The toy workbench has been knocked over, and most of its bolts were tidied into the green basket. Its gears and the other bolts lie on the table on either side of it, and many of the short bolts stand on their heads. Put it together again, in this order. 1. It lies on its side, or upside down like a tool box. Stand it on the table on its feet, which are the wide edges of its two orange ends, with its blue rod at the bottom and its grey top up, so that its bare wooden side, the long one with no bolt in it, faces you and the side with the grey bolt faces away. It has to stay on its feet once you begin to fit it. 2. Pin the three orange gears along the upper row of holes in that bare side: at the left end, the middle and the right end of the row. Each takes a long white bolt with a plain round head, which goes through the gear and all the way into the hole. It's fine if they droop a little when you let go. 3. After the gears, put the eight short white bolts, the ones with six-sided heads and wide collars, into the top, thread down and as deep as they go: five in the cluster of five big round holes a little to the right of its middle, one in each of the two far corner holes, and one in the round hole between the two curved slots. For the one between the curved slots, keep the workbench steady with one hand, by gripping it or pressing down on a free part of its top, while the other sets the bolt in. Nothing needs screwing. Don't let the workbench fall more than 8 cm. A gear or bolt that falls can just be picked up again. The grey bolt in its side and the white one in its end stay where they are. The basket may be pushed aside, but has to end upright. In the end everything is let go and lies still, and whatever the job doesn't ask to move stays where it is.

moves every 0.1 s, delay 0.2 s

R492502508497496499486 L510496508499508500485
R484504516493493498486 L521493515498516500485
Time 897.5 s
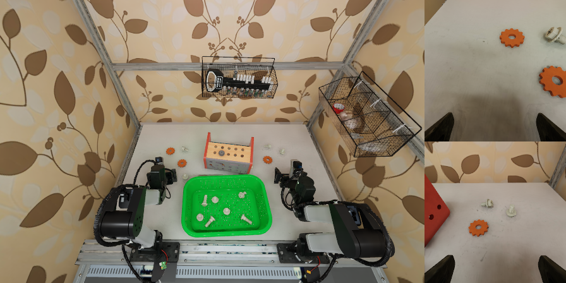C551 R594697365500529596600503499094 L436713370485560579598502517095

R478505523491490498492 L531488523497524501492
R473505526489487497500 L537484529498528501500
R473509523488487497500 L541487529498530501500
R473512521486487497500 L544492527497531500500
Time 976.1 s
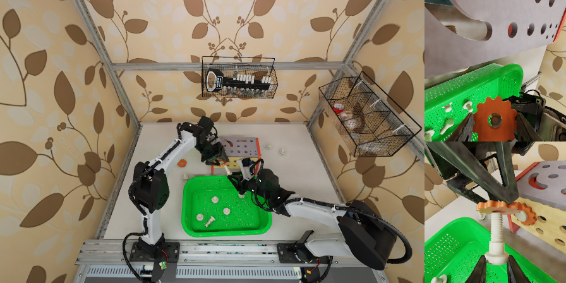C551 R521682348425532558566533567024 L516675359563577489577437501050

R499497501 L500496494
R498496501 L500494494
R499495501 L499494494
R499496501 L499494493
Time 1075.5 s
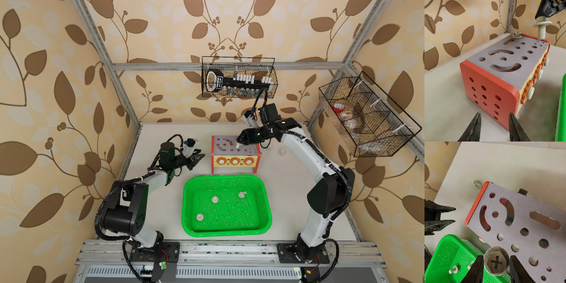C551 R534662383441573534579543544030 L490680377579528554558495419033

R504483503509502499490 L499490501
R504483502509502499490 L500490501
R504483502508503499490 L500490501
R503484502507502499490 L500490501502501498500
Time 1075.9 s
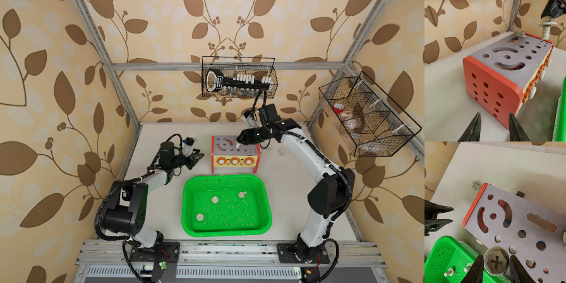C551 R534662383442573537579540546030 L489680378578530555560490420033

R501489502505501500490 L500490500502501499500
R500497502 L501491500503502499500
L501493498
R500503500 L501495498
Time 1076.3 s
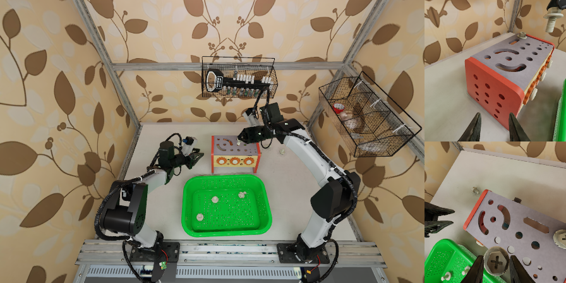C551 R535657384443570543580537547030 L489679379578529555560490421033

R500503500 L501496498
R500503499 L502497498
R500502500 L501498499
hold
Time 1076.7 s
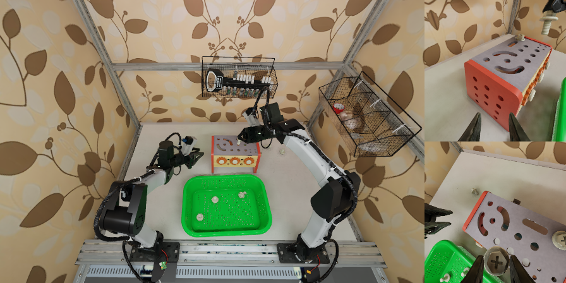C551 R535657384443570543580536547030 L489678378579528555559490420033

hold
R500502503503501497490 L495503505493496498500
R501503507508502494490 L490507509486492497500
R501503510512503492490 L486511513479489495500
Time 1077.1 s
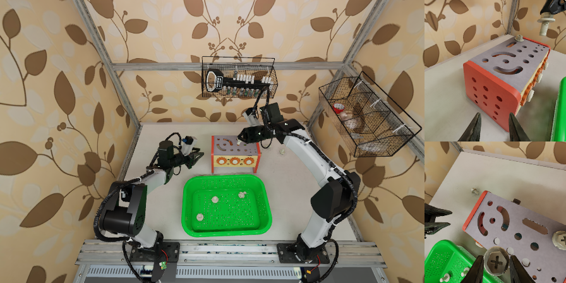C551 R535657384443570543581536547030 L489678378579528554559490420033

R503500512515503491490 L483517514474486495500
R504493515517504491490 L481524514471485495500
R505489517519505491490 L481530514468484495500
R505489518519505491490 L480535514467483495500
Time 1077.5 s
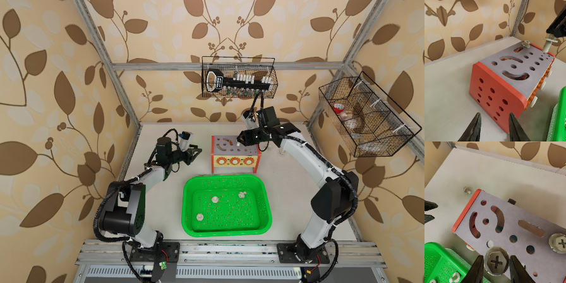C551 R535661385450571549583526548030 L486675381577530557563478426033

R505491518519506491490 L480537513466483495500
R504497517516505491490 L480538512467482495500
R503502516513505492490 L480536511467482495500
R501508512508503494490 L480536511468481495500
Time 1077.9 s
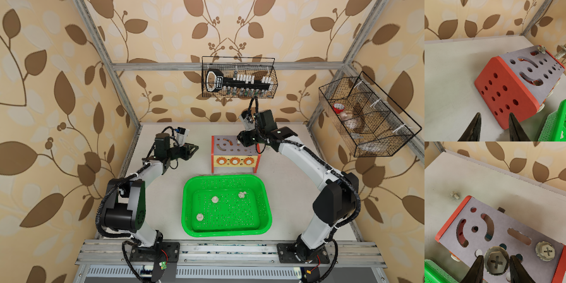C551 R535662389458568560587511549030 L481678386571539558570458443033

R499514509503502495490 L479536511468481495500
R499511507502502497490 L479536510468481495500
R499508506 L479537509468480495500
R499509506 L479536508468480495500
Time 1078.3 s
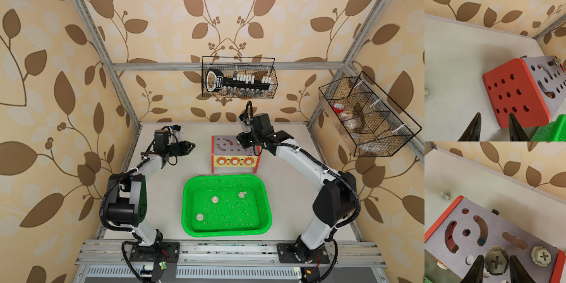C551 R535665390462566565587502548030 L477682391565549558574442465033

R499507506 L479537508468480495500
R499507506 L479537507468479495500
R499507505 L479538506468479496500
R499507504 L479538504468479496500
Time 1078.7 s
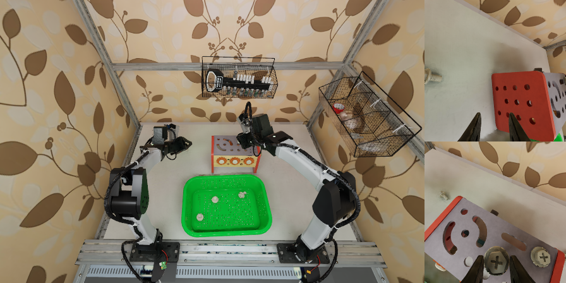C551 R535665391463566566588501548030 L472685395559558556573433492033

R499507503 L479537504468479496500
R499505501 L478538503469478496500
R500502501 L478539502468478496500
L479539501468478497500
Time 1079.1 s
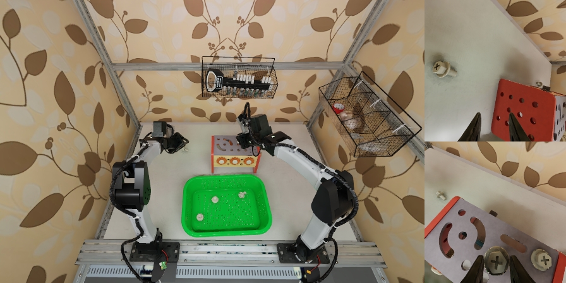C551 R535667392464566566588500547030 L467688400553566553568430519033

L479539501468478497500
L479539499468477497500
L479540497468477497500
L479540495469478498500
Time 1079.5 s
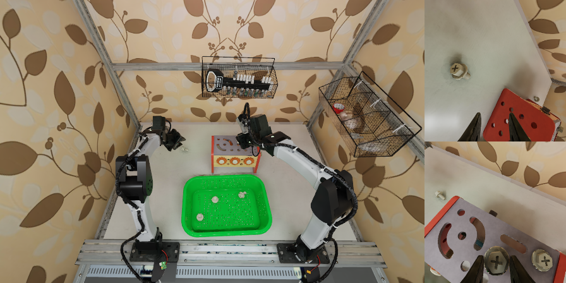C551 R535667392464566566588500547030 L462691405548574548559433545033

L481539493471480498500
L484537490473482499500
L488533487478487500500
L490532487479489500500
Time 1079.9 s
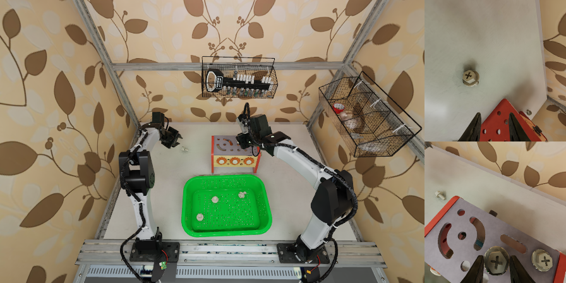C551 R535667392464566566588500547030 L457695410543580542546441566033

L490532488480490501500
L489532491480489501500
L488534489480489501500
L488534488480489501500
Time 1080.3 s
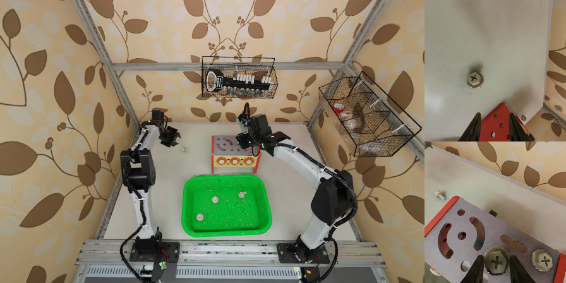C551 R535667392464566566588500547030 L455696411541583538539447575033

L490532486482491501500
L493529485484494501500
L495528484486496501500
L495527485487497502500
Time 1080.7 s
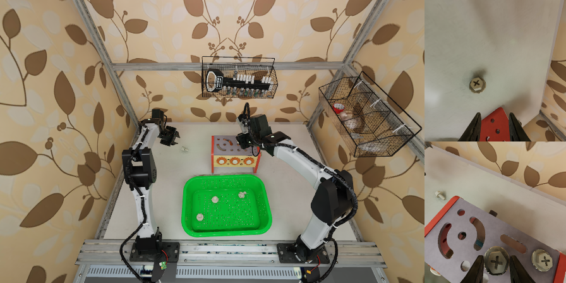C551 R535667392464566566588500547030 L453698412539585535532452581033

L495527486488497502500
L495527486488497502500
L496524487489497501500
L497517490492498501500
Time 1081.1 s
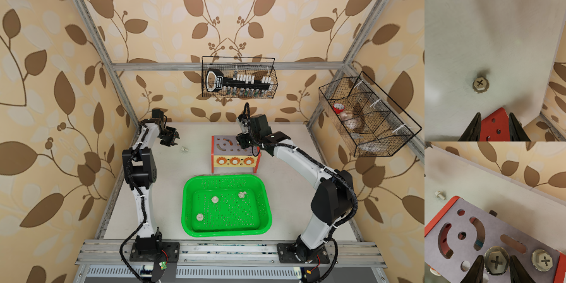C551 R535667392464566566588500547030 L453699411538587533531455583033

L498507494496499501500
L499501498
hold
hold
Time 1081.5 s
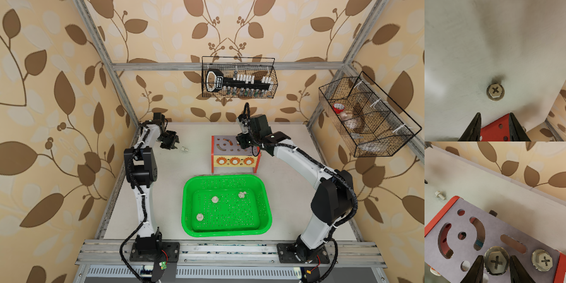C551 R535667392464566566588500547030 L452705408536590526530462588033

hold
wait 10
R499503499498500499490 L506508503501501499519
R499505499497500499490 L510515506501501499519
R499506499496500498490 L513520507501501500510
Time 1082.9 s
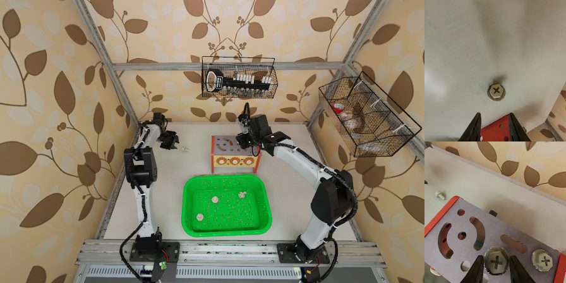C551 R535667392465566566588500547030 L452705408536590526530463588037

R500505498496500498490 L511522504
R500503497497500499490 L511525502
R500502497 L509525501
R500501497 L506523502
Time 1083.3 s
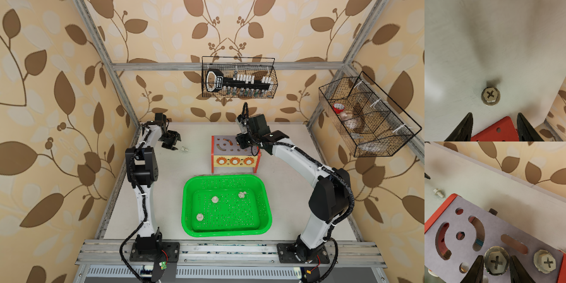C551 R535669392465569564588501547030 L454707410536589528531460586051

R500501497 L506522501
R500502498 L506522501
R500502498 L507521501498501500500
R500502498 L507521500
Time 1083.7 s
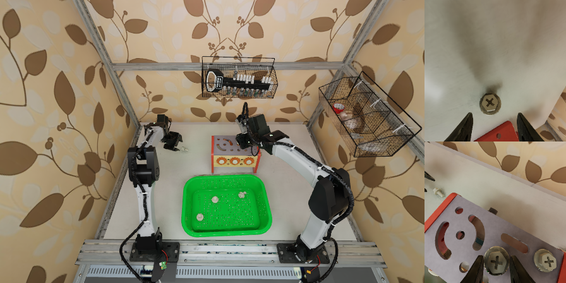C551 R535669392466569564588501547030 L455710411536589528530460586051

R500502498 L506520499
R500502498 L505516499
R500502498 L504513498
R500502498 L504512498
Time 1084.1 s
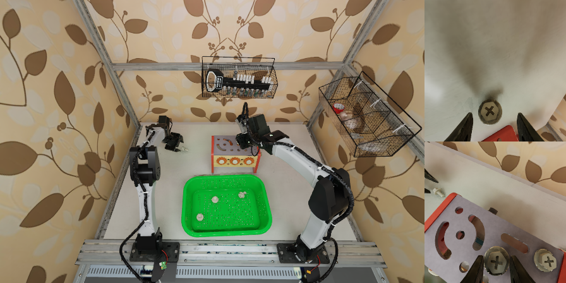C551 R535669392466569564588501547030 L456713412537589528531460586051

R500502498 L504512497
R500502498 L504512497
R500502498 L503511497
R500501498 L502508497
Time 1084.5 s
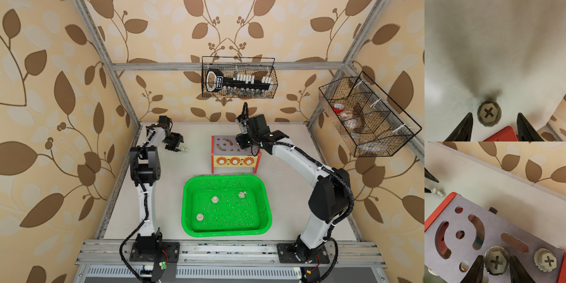C551 R535669392466569563588501547030 L456713412537589528531460586051

R500501499 L500504498
hold
hold
L499498501
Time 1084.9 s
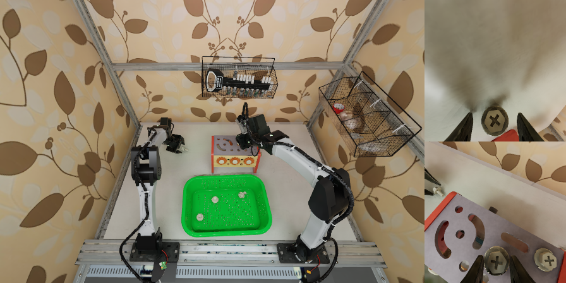C551 R535669392466570563588501547030 L457716411537589526531462587051

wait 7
R499501499 L500499500500500500460
R499501498 L500498500500500500460
R499503498 L500499500500500500467
R500504499 L500499500500500500471
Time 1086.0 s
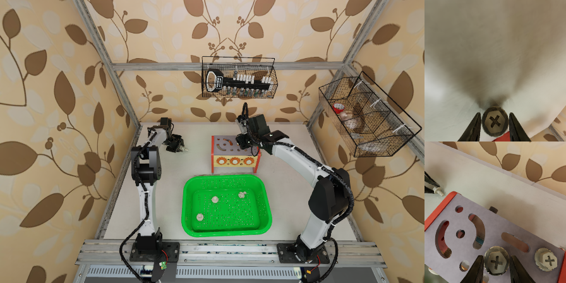C551 R535669392466570563588501547030 L457716411537589526531462587032

R500504501 L500499500500500500471
R500505501 L500499500500500500471
R500502501
hold
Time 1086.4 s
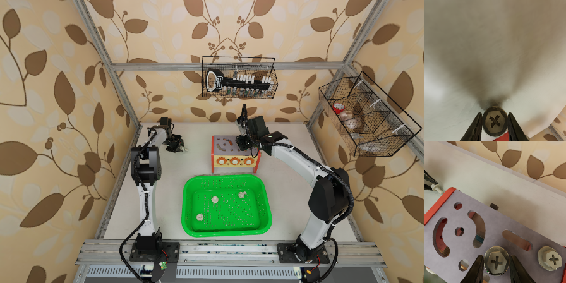C551 R535672391467571562588500547030 L457716411537589526531462587030

R499497501
R499497501
R499497501
R499497501
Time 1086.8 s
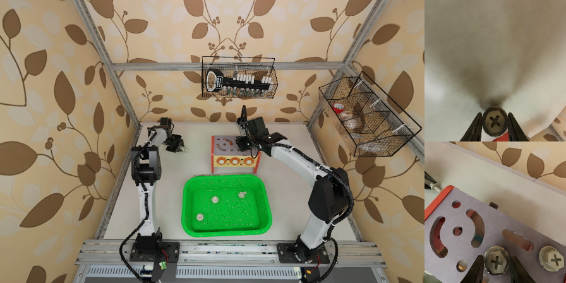C551 R535673391467571562588500547030 L457716411537589526531462587030

R499496501
R499496501
R499496501
R499496501
R499496501
R500497501
R500497500
R500497500
R500498500
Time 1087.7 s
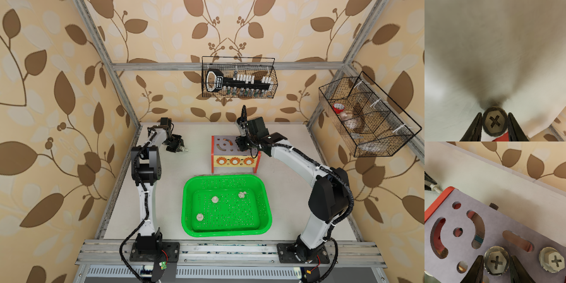C551 R535672391466570563588501547030 L457716411537589526531462587030

R500498500
R500498500
hold
hold
R501498500
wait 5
R500502500
R500505501
R501506501
R501509500
R501510500501500500490
R501511500
R500510501
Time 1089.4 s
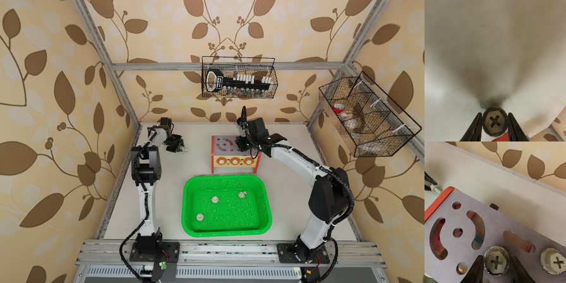C551 R535674391466570563588501547030 L457716411537589526531462587030

R500505502
R500502501
hold
R501502500
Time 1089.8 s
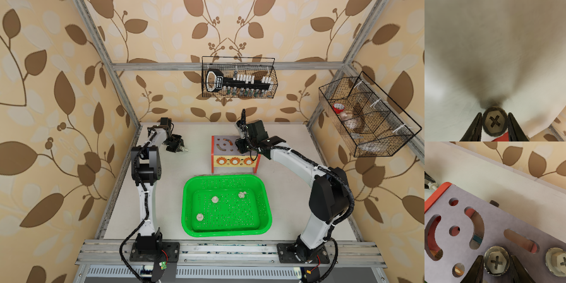C551 R535676391466569563588501547030 L457716411537589526531462587030

R501503500
R501503500
R501502500
hold
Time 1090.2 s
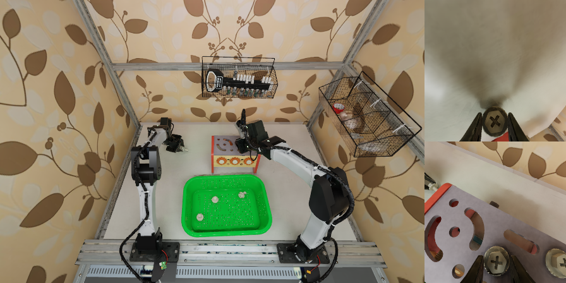C551 R535676391466569564588501547030 L457716411537589526531462587030

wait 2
R501501500500500499514 L497485498
R500501500500500499514 L493470496
R500501500500500499512 L492465495
L500460491504505503490
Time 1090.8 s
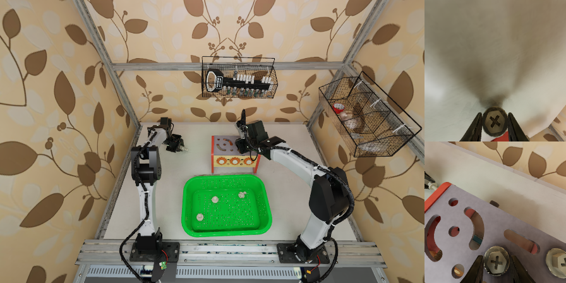C551 R535676391466569564588501547036 L457715412537589526531462587030

L507458488507510505490
R505486499498502501500 L513460488509514506490
R509472497497504502500 L516467488510515507490
R510466497497505503500 L515480488507513506490
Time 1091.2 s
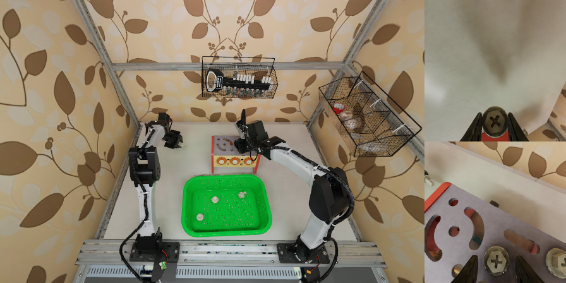C551 R535676391466569564588501547043 L457706412536589529535458584030

R513471499494511506500 L514486488507514507490
R519485499489516509500 L514483492510515508490
R522498500485519510500 L515477493513516509490
R523505500482521511500 L517471495515517509490
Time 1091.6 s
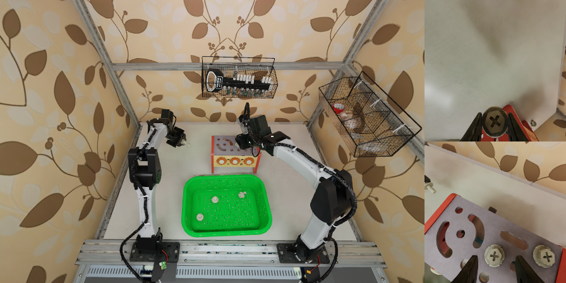C551 R536668391466569564590504543043 L462700410535588531547455576030

R521506501482522512500 L519468497517517509490
R519508502482523512500 L518469497517517509490
R518514503481523512500 L517472497516517510490
R517519502480523512500 L516472497516517510490
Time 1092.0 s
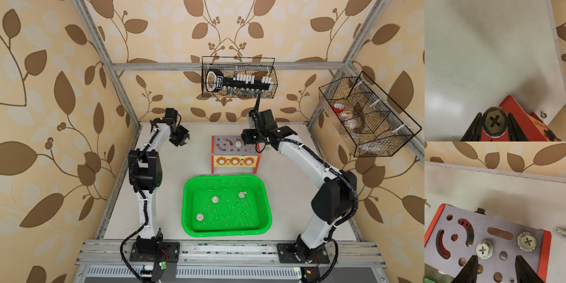C551 R543664392471572563596518523043 L468693408534587536561451562030

R518519502480523512500 L516472498516517510490
R518518501480523512500 L517472497517517510490
R518515502481523512500 L517471497517516510490
R517516501481523511500 L517471497517516510490
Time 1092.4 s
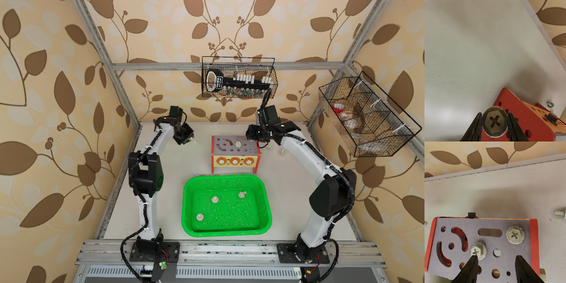C551 R549664393475576560595531499043 L474687407534585541574449545030

R517517501481524511500 L518471498518516510490
R517518500481524511500 L517473498518516510490
R518518500481524511500 L517475498519516511490
R519518499481524510500 L517475499519516510490
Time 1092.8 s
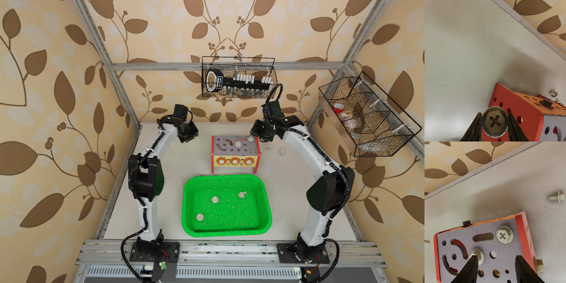C551 R554664395479580556588541475043 L480681406534582546583451526030

R519519500482525510500 L518476500519515510490
R519522499482525510500 L518476500520515510490
R521528501481525510500 L519476500520515510490
R522533503481525510500 L519476500521515510490
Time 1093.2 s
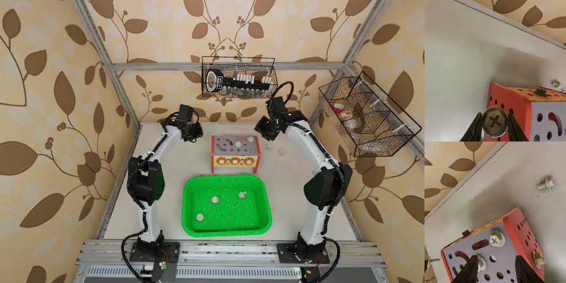C551 R560664397482584551575546451043 L487677405534578552590456507030

R524539506482525510500 L519474502522515510490
R525544507482525509500 L519474501522514510490
R525546509483525509500 L519473502522514510490
R525547510483525509500 L519472501522514510490
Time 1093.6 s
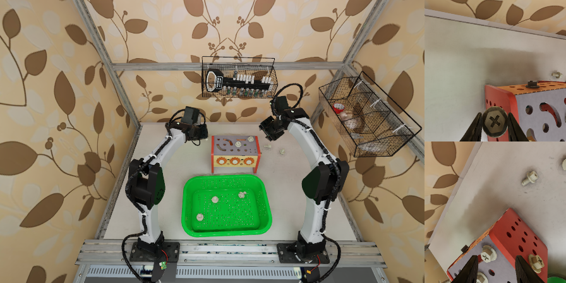C551 R567670399485588545556545430043 L493674403536574557593465488030

R525547510484525510500 L519472501523514509490
R525546510485526510500 L519472501523513509490
R525545510485526509500 L520471501523513509490
R524544511486526509500 L520469501524512509490
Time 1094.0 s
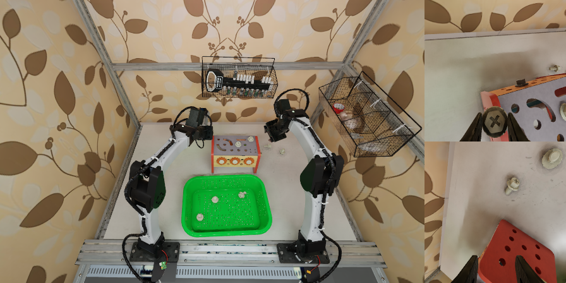C551 R576680404487592538533540415043 L500671402538569562592476470030

R516534506488518507500 L513473502520509506490
R515534502487517507500 L512477501518508506490
R513532501488516506500 L511479502516507505490
R513533501488516506500 L511481501515507505490
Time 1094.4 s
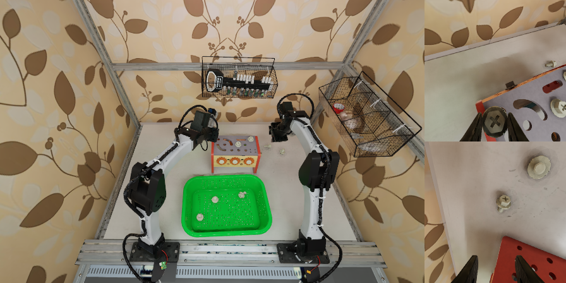C551 R584689408488593534510535407043 L506668401541563566589488456030

R511532496488512504500 L508483501513505504490
R510530495488511504500 L506488501510504503490
R508527495489510504500 L503493501508502502490
R508526496489509504500 L502495502506501501490
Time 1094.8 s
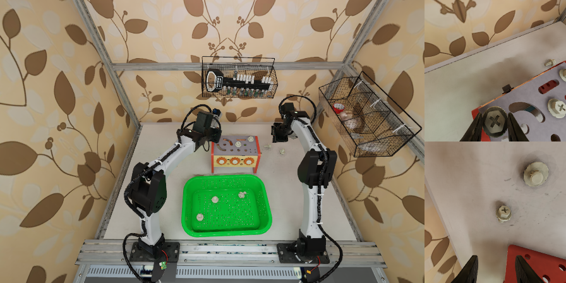C551 R587694411488594532496532405043 L509667401542560568587496450030

R508527494489508503500 L502498501505501500490
R507527493489508503500 L502497502505501500490
R506527491489507503500 L502500502504501500490
R506526492489507503500 L503500502504502501490
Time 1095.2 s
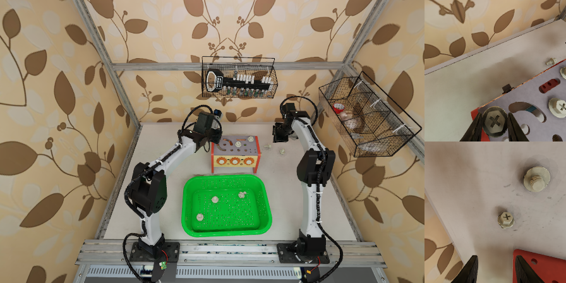C551 R590696413488594531488530405043 L510668401541560568586498450030

R506525493489507503500 L503501502504502501490
R505524492490505502500 L503501502504502501490
R503523489490504502500 L503501502504501500490
R502521487490503501500 L503501502503501500490
